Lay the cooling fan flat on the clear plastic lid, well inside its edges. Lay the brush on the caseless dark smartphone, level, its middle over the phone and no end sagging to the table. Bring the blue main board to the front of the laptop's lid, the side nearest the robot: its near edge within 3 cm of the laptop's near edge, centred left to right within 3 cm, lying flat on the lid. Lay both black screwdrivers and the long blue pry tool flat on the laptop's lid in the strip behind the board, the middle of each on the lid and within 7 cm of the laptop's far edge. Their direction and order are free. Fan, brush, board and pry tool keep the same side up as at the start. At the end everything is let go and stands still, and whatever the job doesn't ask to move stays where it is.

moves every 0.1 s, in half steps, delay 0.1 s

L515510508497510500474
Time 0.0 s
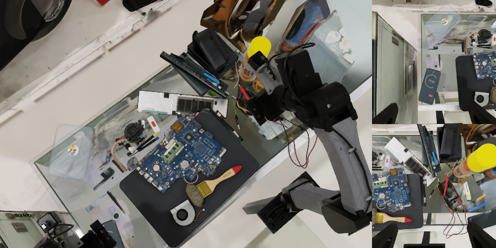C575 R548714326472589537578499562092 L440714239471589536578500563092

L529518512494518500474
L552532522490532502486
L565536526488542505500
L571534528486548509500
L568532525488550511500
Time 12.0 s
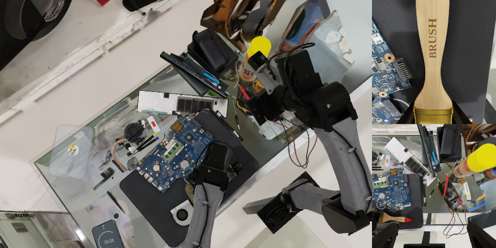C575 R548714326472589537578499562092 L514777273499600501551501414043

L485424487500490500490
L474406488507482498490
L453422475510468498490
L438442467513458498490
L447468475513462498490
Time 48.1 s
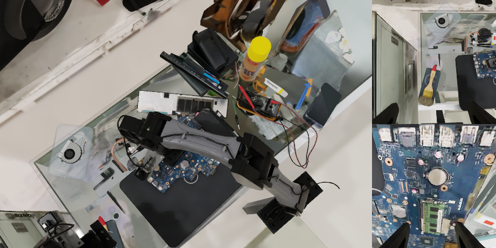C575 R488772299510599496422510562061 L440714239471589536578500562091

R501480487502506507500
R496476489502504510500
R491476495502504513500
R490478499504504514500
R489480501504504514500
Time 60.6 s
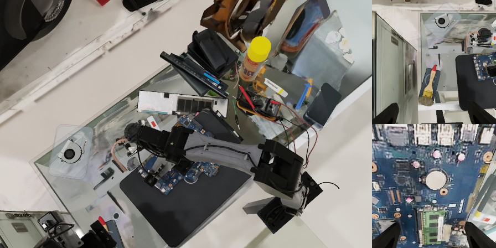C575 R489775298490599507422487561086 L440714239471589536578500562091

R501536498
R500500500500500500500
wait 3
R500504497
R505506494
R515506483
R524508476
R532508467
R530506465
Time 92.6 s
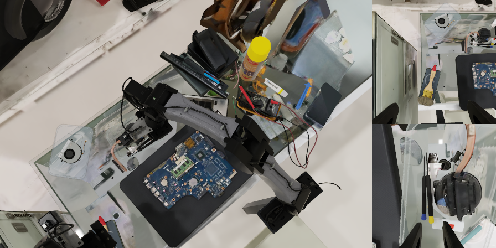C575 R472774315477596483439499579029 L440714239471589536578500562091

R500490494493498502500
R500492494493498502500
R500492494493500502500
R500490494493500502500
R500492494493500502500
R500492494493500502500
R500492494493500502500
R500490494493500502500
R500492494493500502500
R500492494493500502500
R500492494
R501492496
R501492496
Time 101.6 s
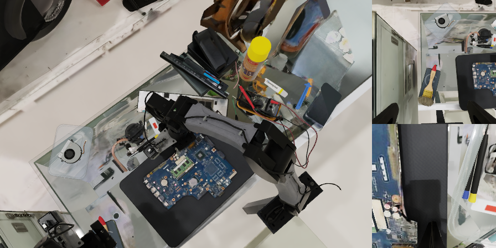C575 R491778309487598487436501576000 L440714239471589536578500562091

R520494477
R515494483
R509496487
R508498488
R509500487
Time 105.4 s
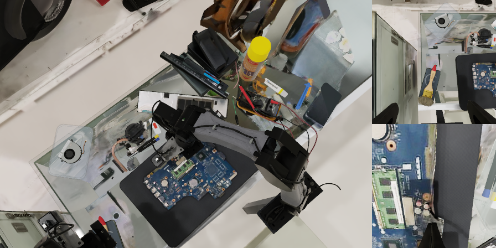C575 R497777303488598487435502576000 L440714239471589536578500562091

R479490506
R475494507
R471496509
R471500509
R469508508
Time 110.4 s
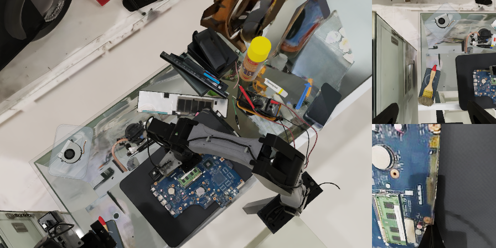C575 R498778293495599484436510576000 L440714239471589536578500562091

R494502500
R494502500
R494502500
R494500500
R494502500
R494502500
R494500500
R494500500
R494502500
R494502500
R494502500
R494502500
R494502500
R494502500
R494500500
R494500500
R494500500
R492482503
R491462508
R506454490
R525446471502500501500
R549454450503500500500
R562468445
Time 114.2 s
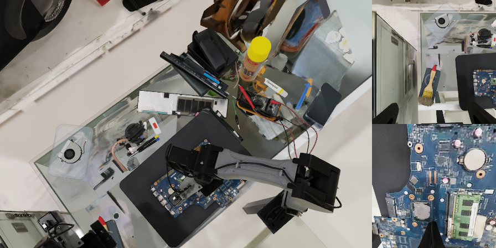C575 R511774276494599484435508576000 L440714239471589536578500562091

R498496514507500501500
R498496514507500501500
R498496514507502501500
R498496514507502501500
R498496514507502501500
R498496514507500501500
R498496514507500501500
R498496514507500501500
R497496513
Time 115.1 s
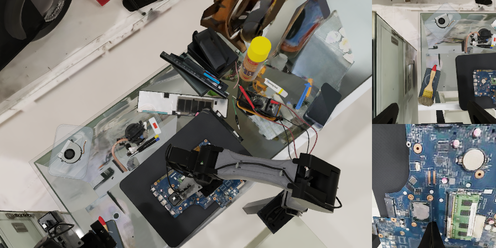C575 R511774276494599485435508576000 L440714239471589536578500562091

R497496513
R498496511
R498496511
R498496511
R498496511
R498496511
R496496510
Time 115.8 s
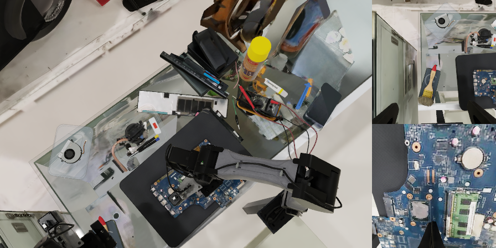C575 R511774276494599486435507576000 L440714239471589536578500562091

R496496507
R498496506
R496496505
R496496505
R496496505
R496496505
R495502506
R493508508
R493510508
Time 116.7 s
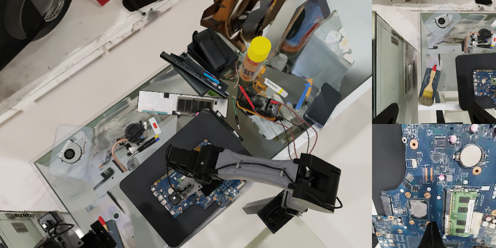C575 R511774277494599488435505576000 L440714239471589536578500562091

R496514505
R499520504
R500520503
R503526503
R506530502
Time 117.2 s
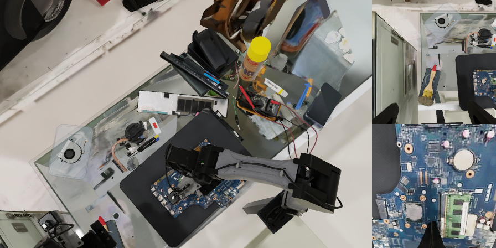C575 R509774278491599488435503576000 L440714239471589536578500562091

R507536501497500495500
R507538501497500495500
R506540502497500495500
R506540502498500493500
R500500500500500500500
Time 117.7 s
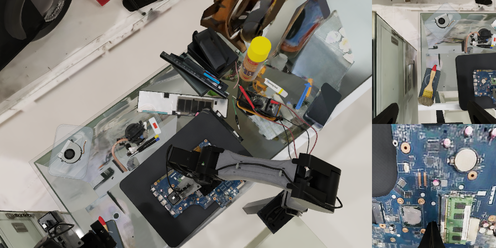C575 R509776278490599489435502576000 L440714239471589536578500562091

R500500500
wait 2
R491504508
R484506515
R479508521
R473508527
R477510523
R480512520
R477514523
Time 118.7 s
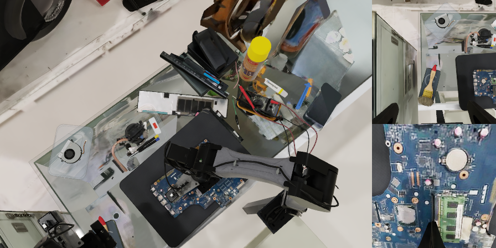C575 R508776279491599488435503576000 L440714239471589536578500562091

R473516527
R473514527
R469516529
R465516533506500505500
R465516533506500505500
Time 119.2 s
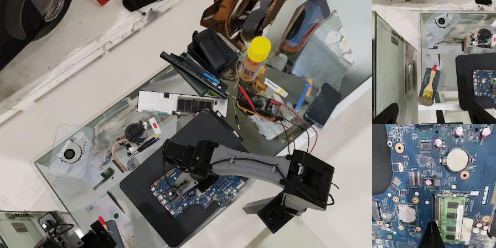C575 R508776279493599485435507576000 L440714239471589536578500562091

R465516533508500507500
R465516533508500507500
R467516532508502507500
R467516532506502508500
R467516532508502509500
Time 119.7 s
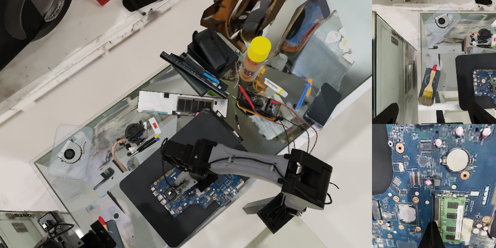C575 R508776279494599485435508576000 L440714239471589536578500562091

R467516532509502508500
R467516532509502508500
R467516532509502508500
R467516532509502508500
R467516532509502508500
R467516532509502508500
R468516530509500508500
R468516530509500508500
R468516530509500508500
R464516535509502508500
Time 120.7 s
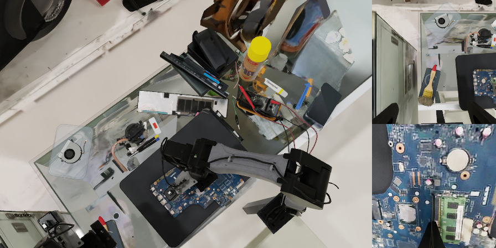C575 R508776279494599484435509575000 L440714239471589536578500562091

R461518538508502509500
R457518542509502511500
R455518545511502512500
R451520550512500511500
R448520553514500512500
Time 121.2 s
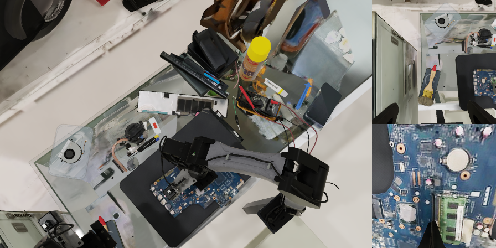C575 R508776279496598481435512575000 L440714239471589536578500562091

R448520553515502513500
R449520551518502516500
R451520550518502516500
R451520550518502516500
R451520550518502516500
R451520550518502516500
R451520550518502516500
R451520550518502516500
R451510550518502516500
R449502551518502516500
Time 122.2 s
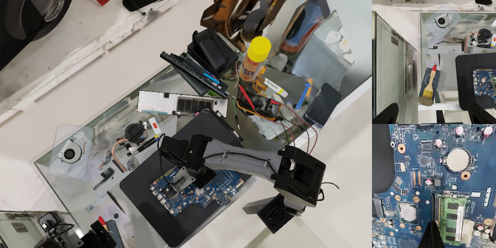C575 R508776280497598480435514575000 L440714239471589536578500562091

R451488550518502516500
R459476541515500513500
R466446529509500511525
R482424514502500504525
R476432524496502505516
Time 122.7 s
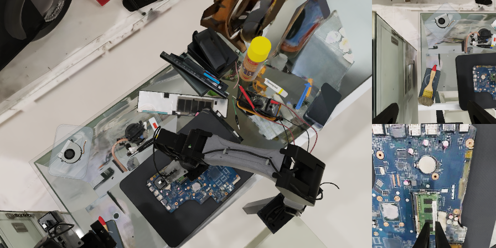C575 R498770288486599490436498577017 L440714239471589536578500562091

R475452534492502503500
R470474543487504502500
R482498521484500497500
R476504516484498500500
R466502518483498504500
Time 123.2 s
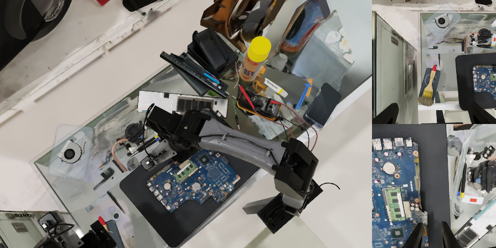C575 R489760299477597494440490579025 L440714239471589536578500562091

R450496533484500510500
R462500522483500507500
R460506521483500507500
R455510521482500508500
R445514532482500511500
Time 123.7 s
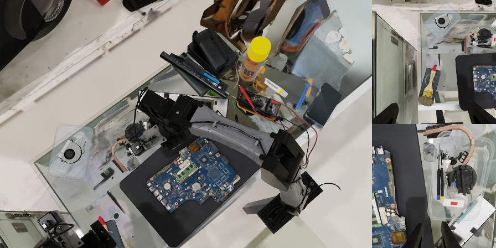C575 R480759309470595494443487581025 L440714239471589536578500562091

R462516519482500508500
R473530506482498503500
R480540493482496500500
R481546491481496497500
R485544492483496495500
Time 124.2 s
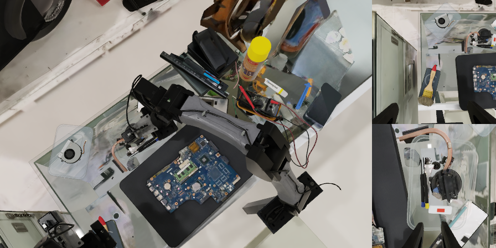C575 R474763315467594491445489583025 L440714239471589536578500562091

R488536492484498497500
R492528488484496497500
R496528483484496497500
R497528482484496497500
R500530482486498495500
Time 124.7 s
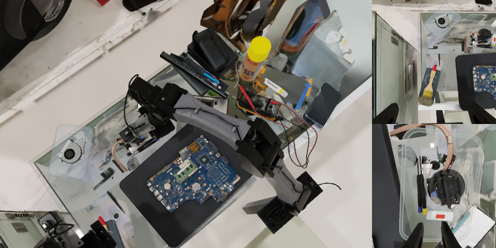C575 R473768316469594488445492583025 L440714239471589536578500562091

R500532482486498495500
R500530482486498495500
R500528482486498495500
R500524482486498495500
R500518482486498498500
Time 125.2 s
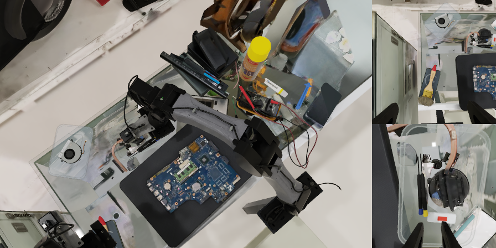C575 R473770316471595487445494583025 L440714239471589536578500562091

R499516483487498499500
R499514483487498499500
R499514483487498499500
R500514482486498498500
R500514482486498498500
R500514482486498498500
R499514483487498499500
R499514483487498499500
R499512486490498499500
R498510487490498499500
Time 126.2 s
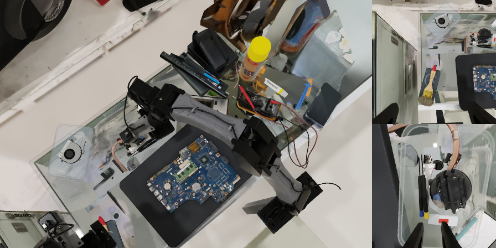C575 R472771316471595486445496583025 L440714239471589536578500562091

R499510489491498498500
R499510489491498498500
R501508487491498498500
R502508486491498498500
R503508487491498498500
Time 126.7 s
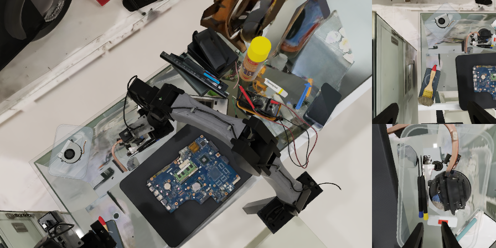C575 R472771316470594485445496583025 L440714239471589536578500562091

R503508487491498498500
R505508488493498499500
R505508488494498498500
R504508490494498498500
R505508491494498498500
R505508491494498498500
R504508490494498498500
R506518490493496496500
R508528488491494492500
R508528488491494492500
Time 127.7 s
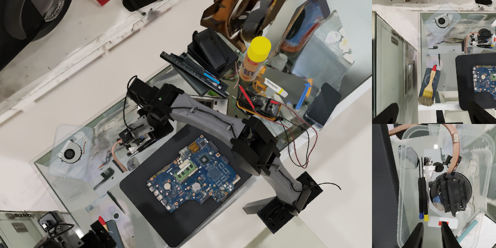C575 R472772315470594484444496583025 L440714239471589536578500562091

R508530488491494492500
R511524488491496492500
R511520488491496492500
R511516488492496493500
R511518488492498493500
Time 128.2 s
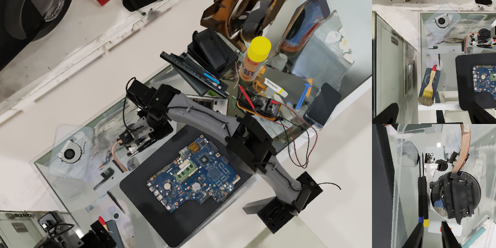C575 R472776315473595482442499582025 L440714239471589536578500562091

R512520486491498492500
R512526486489498491500
R512526486489498491500
R512518486491498492500
R511508488493498496500
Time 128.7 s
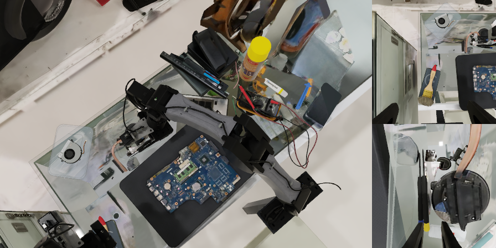C575 R472779315476595481442502582025 L440714239471589536578500562091

R509506487493498496500
R509506487493498496500
R509506487493498496500
R509506487493498496500
R509506487493498496500
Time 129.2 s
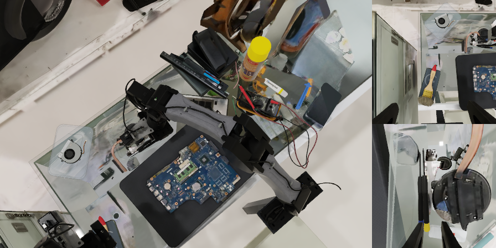C575 R472779315476595481442502581025 L440714239471589536578500562091

R509506489493500496500
R508506491495500496500
R507506495
R507508495
R505508497
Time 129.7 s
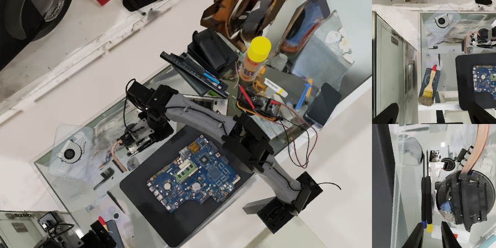C575 R473779314476595479442504581025 L440714239471589536578500562091

R505508497
R505506497
R505508497
R505508497
R505508497
R505506497
R505508497
R505506497
R505506497
R505506497
R505506497
R505506497
R505506497
R508508497495500496500
R510510498497502495500
R513512498497502495500
R511510499497502495500
R510514498497502495500
R511518496495500493500
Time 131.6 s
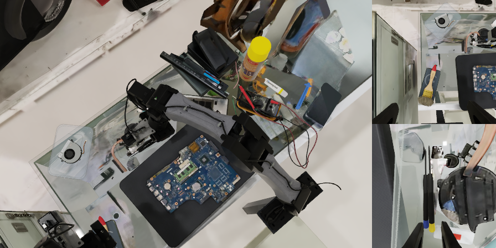C575 R474780314478595477442506581025 L440714239471589536578500562091

R510522495495500493500
R508520497497500495500
R505518497497500495500
R505518497
R508520497497500495500
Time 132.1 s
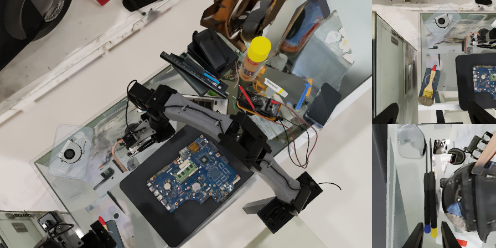C575 R475783313481595475443510581025 L440714239471589536578500562091

R508520497497500495500
R508522497497500495500
R508526497498500493500
R511530496497500492500
R500500500500500500500
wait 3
R500502500
R500504500
R500504500500500500491
R500504500500500500491
